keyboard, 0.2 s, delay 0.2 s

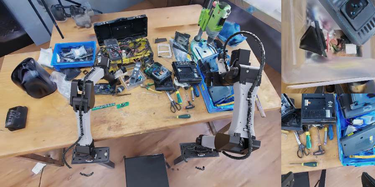R 356 679 437, -3 88 47, 100 1 4, 93. L -163 962 610, 44 88 19, 44 -3 -90, 16. Camera 989, -1 88 48, 100 1 0

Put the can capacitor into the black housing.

L> a2 r19 x6
